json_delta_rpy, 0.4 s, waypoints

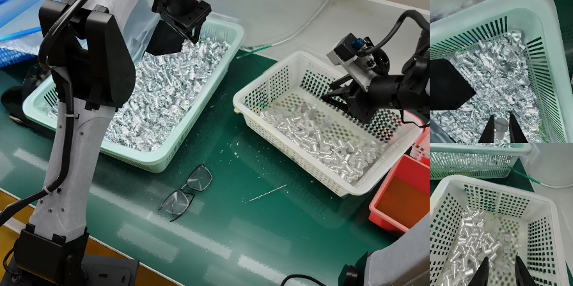R 378 -206 128, 52 62 -59, 83 -54 16, 27. L 496 87 148, 20 -14 -97, -61 -79 -2, 14. Camera -105 -29 611, 57 6 -82, 10 -99 0

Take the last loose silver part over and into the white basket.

{"right": {"position": {"x": -29.7, "y": 48.7, "z": 9.7}, "rotation": {"roll": 8.3, "pitch": -5.9, "yaw": -1.0}}, "left": {"position": {"x": -37.8, "y": -21.7, "z": 43.9}, "rotation": {"roll": -6.8, "pitch": 5.5, "yaw": 19.5}, "grip": 0.11}}
